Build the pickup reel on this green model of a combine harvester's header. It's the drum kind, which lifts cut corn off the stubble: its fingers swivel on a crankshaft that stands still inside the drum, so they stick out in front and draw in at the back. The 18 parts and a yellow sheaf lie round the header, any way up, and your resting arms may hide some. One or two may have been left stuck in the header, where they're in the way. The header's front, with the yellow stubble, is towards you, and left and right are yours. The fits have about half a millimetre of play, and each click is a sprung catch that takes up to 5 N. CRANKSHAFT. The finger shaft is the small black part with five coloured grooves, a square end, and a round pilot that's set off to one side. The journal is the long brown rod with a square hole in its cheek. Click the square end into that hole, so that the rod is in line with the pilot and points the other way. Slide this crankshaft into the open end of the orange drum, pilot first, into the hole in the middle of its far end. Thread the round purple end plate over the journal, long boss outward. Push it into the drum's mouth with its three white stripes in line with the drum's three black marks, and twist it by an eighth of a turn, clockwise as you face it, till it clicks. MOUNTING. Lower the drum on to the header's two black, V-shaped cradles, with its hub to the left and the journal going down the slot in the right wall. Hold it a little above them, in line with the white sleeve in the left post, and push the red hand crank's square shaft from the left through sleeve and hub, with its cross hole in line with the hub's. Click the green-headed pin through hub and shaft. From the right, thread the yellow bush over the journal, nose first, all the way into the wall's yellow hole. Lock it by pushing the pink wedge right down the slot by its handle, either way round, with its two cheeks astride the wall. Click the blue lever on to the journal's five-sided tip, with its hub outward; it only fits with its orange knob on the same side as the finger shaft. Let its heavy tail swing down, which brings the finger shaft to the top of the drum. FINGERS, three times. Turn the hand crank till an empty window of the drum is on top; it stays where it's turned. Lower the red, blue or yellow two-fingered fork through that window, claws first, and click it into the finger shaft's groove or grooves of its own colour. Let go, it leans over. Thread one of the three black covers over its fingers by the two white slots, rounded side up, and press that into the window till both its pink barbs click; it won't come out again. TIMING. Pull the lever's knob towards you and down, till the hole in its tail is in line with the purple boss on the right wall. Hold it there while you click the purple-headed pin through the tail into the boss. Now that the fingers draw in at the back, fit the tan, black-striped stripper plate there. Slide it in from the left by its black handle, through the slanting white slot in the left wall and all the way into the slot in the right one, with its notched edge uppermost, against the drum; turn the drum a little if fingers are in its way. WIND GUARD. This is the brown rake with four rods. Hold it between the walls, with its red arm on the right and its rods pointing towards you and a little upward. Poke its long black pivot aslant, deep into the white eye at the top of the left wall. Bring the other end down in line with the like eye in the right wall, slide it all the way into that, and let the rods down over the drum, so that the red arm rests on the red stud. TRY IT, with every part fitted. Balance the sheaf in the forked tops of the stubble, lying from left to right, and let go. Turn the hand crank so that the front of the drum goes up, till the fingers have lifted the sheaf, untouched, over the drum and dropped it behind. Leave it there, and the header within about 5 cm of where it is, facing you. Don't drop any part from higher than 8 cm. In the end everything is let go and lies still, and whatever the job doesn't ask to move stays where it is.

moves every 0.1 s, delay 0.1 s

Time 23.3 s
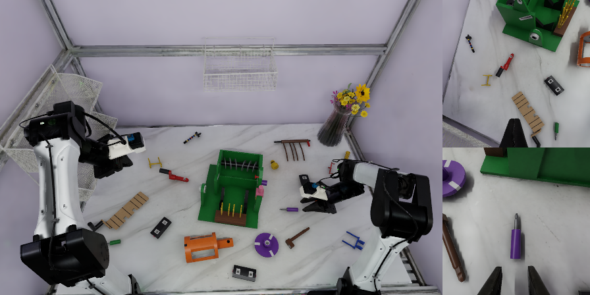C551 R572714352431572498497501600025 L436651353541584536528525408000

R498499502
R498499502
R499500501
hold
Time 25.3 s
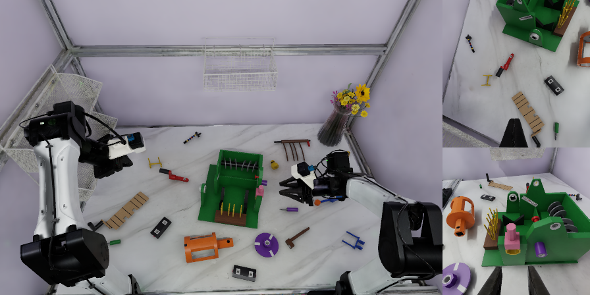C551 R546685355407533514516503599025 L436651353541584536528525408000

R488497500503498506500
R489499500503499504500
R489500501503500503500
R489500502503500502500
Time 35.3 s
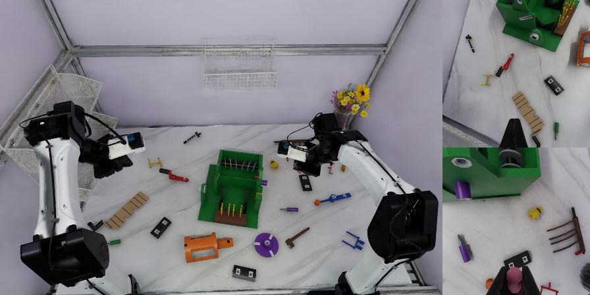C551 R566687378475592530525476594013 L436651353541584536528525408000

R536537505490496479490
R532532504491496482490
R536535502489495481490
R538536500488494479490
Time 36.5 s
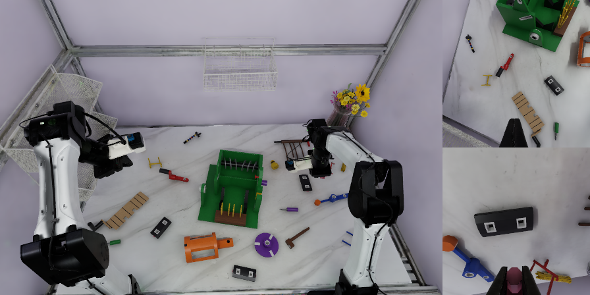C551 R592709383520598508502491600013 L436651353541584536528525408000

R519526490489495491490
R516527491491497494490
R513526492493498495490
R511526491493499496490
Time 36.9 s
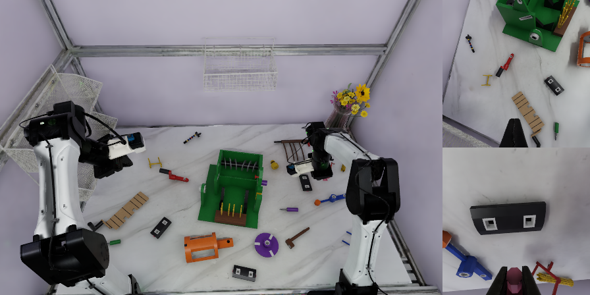C551 R594713383525597506499494600013 L436651353541584536528525408000

R509527489493499497490
R509529487492499497490
R509529487492499498490
R509529487492499498490
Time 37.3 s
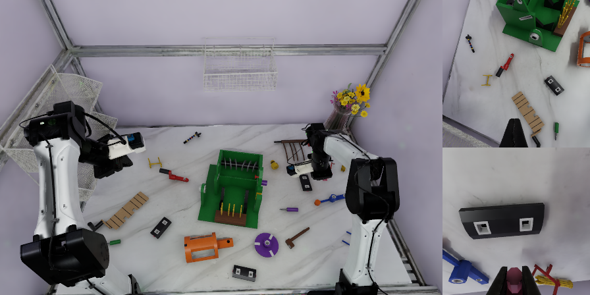C551 R595715384525597507499493600013 L436651353541584536528525408000

R509526487492499498490
R508523486492499498490
R507521486492499498490
R507520486491499498490
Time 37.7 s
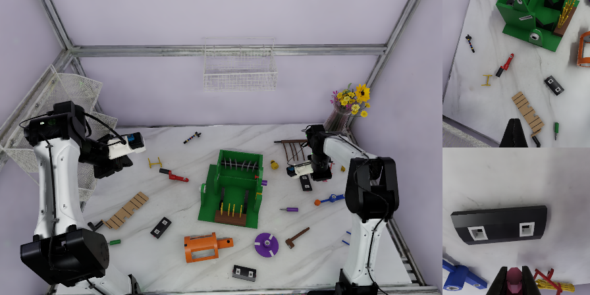C551 R595717384525596507499493600013 L436651353541584536528525408000

R507520485491499498490
R507520485491499498490
R506517486492499498490
R504510490495500498490
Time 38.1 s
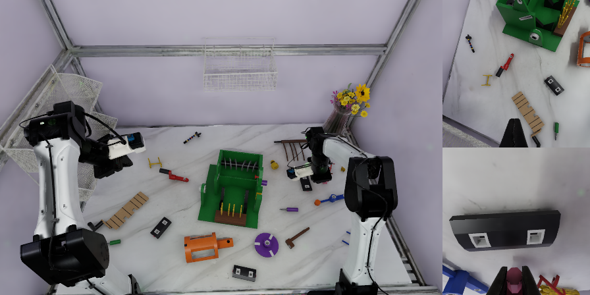C551 R596721382526597502498498600013 L436651353541584536528525408000

R502503494497500499490
R501499497
R500499498
hold
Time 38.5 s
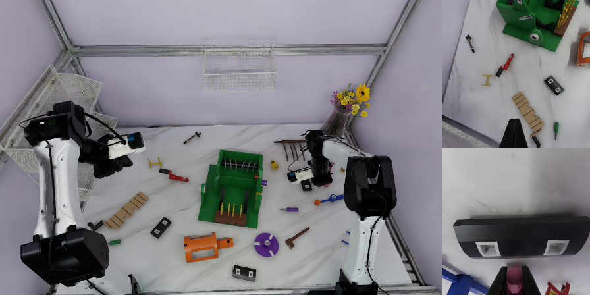C551 R597722380527596500498500600013 L436651353541584536528525408000

hold
hold
hold
hold
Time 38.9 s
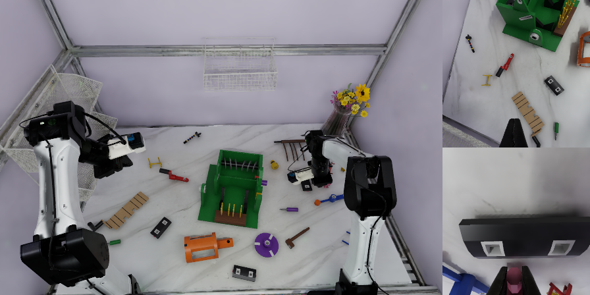C551 R597722380527596499498501600013 L436651353541584536528525408000

R500501502
R500502502
R500504502
R500505502
R500504502
R500504502
R500504502
R500504502
R500504502
R499504502
R499504502
R499504501
R499504501
R499504501
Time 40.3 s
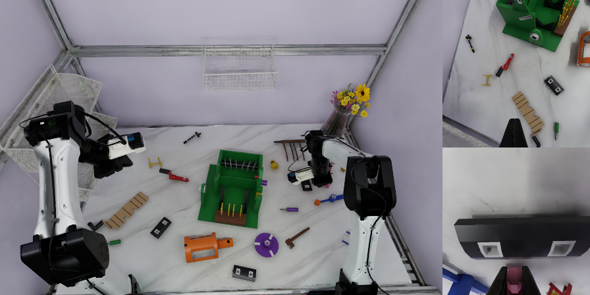C551 R597722380528596500498501600013 L436651353541584536528525408000

R499503500
R500502499
R500500499
R500500499500500500514
R500500500500500500512
R500500500500500500510
R500497499
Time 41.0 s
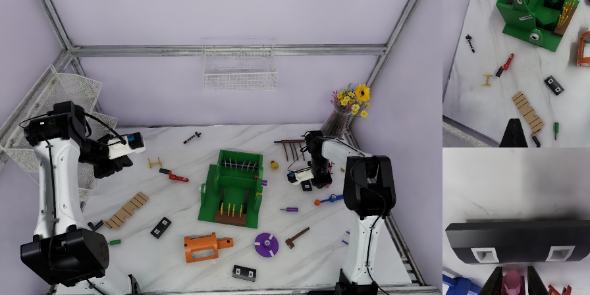C551 R597723380528596500498500600025 L436651353541584536528525408000

R500497499
R500497499
R499493498
R497488498
R495481498
R493474498
R491464498
R490457499
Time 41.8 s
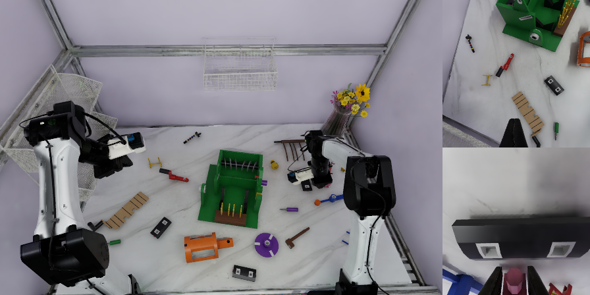C551 R597721380528596499498501600025 L436651353541584536528525408000

R490462498
R492469496
R494475494
R496477496
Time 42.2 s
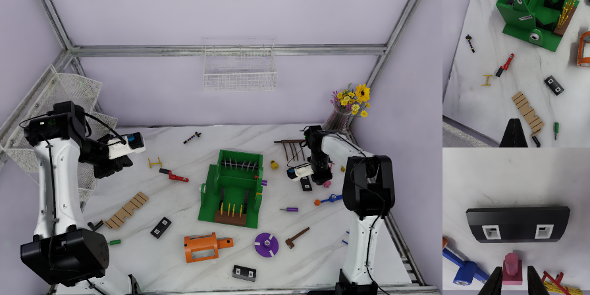C551 R596717380528596498499503600025 L436651353541584536528525408000

R496477498
R496477499
R496478500
R496482501503500500500
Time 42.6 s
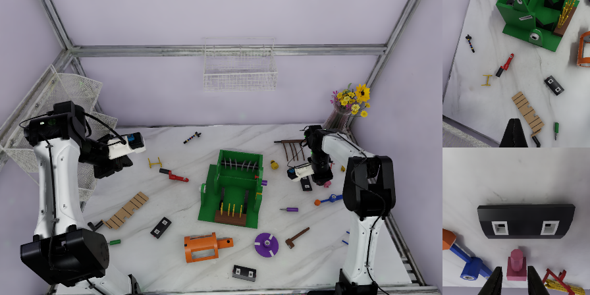C551 R595714380528596498498502600025 L436651353541584536528525408000

R498491500
hold
R501503499
R501504500
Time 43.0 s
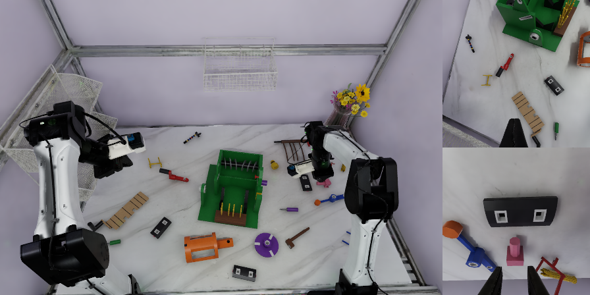C551 R595711380528596500499500600025 L436651353541584536528525408000

R500504500
R500503501
R500503500
R500503501
R500503501
R500503501
R500503500
R500503501
R500503500
R500503500
R500503501
R500502501
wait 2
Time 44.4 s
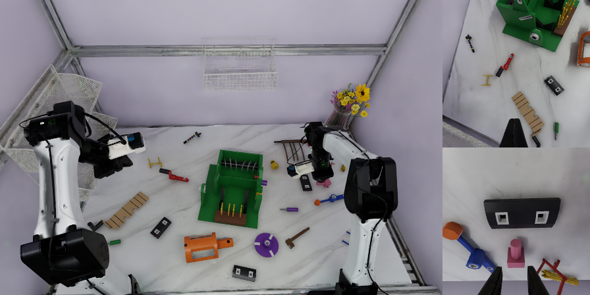C551 R595712380528596499499501600025 L436651353541584536528525408000

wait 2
R496498494500497502500 L500503506500496502526
R492497488498495505500 L499505513500493504526
R486496476496491508500 L498511526500490505518
R481492466495488512500 L497515537501490505500
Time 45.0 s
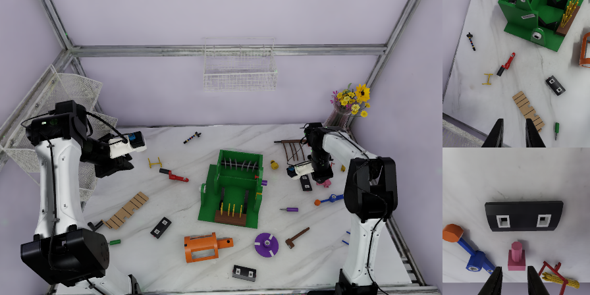C551 R594713378526597497497504600025 L436651355538585537531526409025

R481487469497489511500 L495516536500491504500
R480485471498488512500 L495520541500491503500
R480489470498488512500 L496519543501492503500
R479492464496487512500 L498518547503492503500
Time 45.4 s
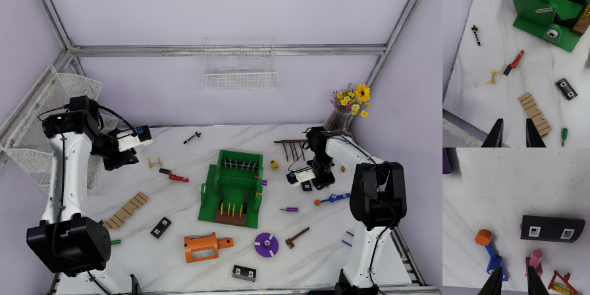C551 R590711370518598496489506599025 L436656364534586538535525410025

R483493472497489510500 L498512539504493503500
R482492473498489511500 L499511540505493503500
R481493469497489512500 L500511543505493503500
R480493462496488513500 L502515548505493502500
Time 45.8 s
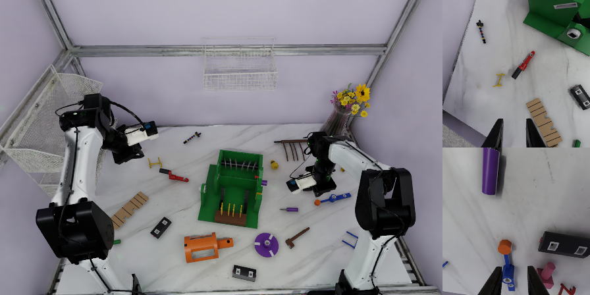C551 R585710361508599493478508597025 L437663375530587539540526412025

R483493470497490511500 L501513541504494502500
R482493470498489511500 L502514539505494502500
R481494466497489512500 L504513541506494502500
R480495459496488513500 L506515546507494502500
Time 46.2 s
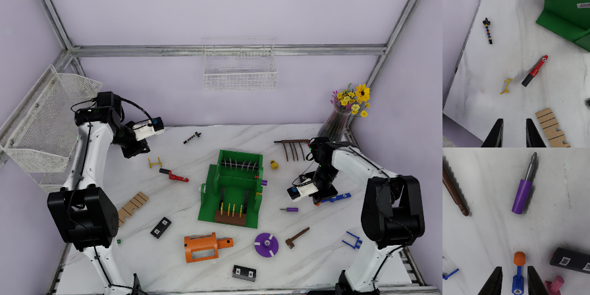C551 R581709353499600491469508595025 L439669385528587541543527414025

R483494468498490511500 L505513540506494502500
R483494468498490511500 L505516539505494502500
R483496466497489512500 L507515540506493501500
R482497460497488513500 L509517546507493501500
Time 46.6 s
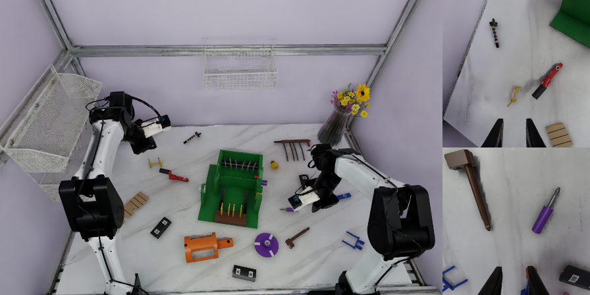C551 R577708345491599489461506592025 L441676395526586543545529416025

R484496468498490511500 L508515538506494501500
R485496471498492510500 L509517538506494501500
R486497474498493510500 L510517538507493501500
R487499471497493510500 L513519543508493501500
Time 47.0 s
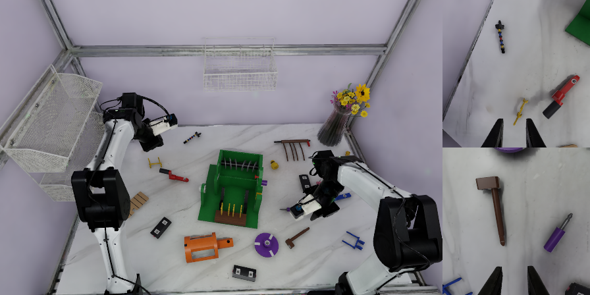C551 R574708339485598488455504589025 L444682402525586545548529417025

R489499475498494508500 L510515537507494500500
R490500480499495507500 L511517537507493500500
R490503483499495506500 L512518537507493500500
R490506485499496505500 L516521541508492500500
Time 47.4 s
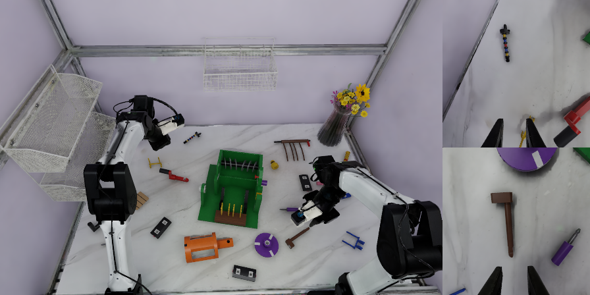C551 R572708334480597485451503587025 L449691411523585548552531420025

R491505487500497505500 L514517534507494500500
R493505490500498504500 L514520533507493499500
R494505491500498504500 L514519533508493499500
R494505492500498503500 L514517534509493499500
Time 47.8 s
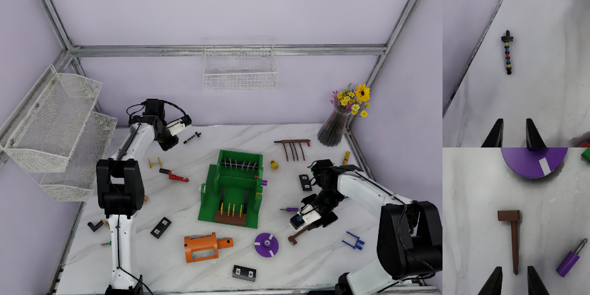C551 R571711333479597485450503586025 L454699418521584551555533423025

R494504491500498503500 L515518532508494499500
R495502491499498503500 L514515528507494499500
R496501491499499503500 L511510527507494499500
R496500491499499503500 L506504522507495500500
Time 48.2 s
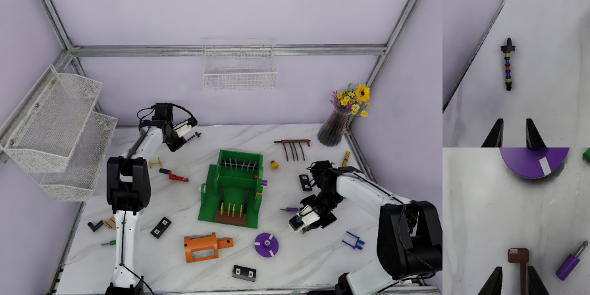C551 R571712333479597485449502586025 L459706424521582553558533426025

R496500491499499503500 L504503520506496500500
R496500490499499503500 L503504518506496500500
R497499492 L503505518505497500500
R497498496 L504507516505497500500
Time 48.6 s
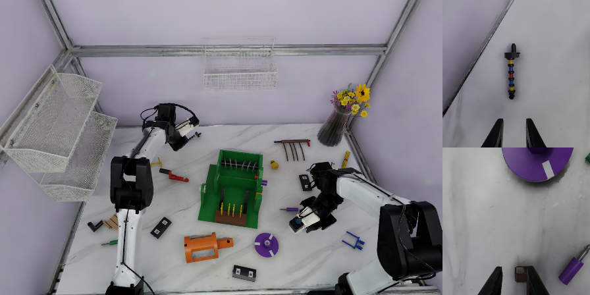C551 R570712331477596484449502586025 L460708426520581555559535427025

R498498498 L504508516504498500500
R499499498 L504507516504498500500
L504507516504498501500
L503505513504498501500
